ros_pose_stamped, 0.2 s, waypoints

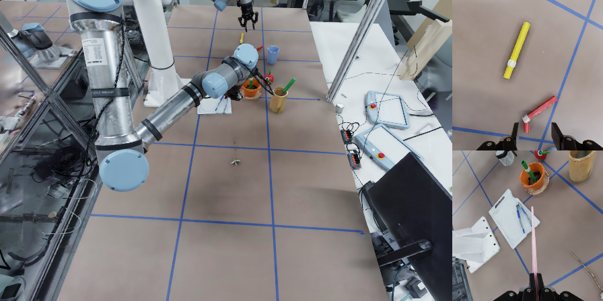R 370 -337 302, -23 39 -89, 73 -53 -42, 7. L 491 524 148, 23 -9 -97, 93 31 19, 52. Camera 410 -1123 1006, -3 57 -82, 100 5 0
right_pose: {position: {x: 0.3696, y: -0.3367, z: 0.3015}, orientation: {x: -0.876, y: -0.422, z: 0.017, w: 0.233}}
right_gripper: {position: 0.0066}
left_pose: {position: {x: 0.4911, y: 0.5242, z: 0.1476}, orientation: {x: 0.588, y: 0.800, z: 0.032, w: 0.118}}
left_gripper: {position: 0.0520}

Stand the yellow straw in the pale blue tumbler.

right_pose: {position: {x: 0.3692, y: -0.3369, z: 0.3015}, orientation: {x: -0.876, y: -0.422, z: 0.018, w: 0.233}}
right_gripper: {position: 0.0000}
left_pose: {position: {x: 0.4480, y: 0.5820, z: 0.1376}, orientation: {x: 0.691, y: 0.718, z: 0.079, w: -0.032}}
left_gripper: {position: 0.0387}
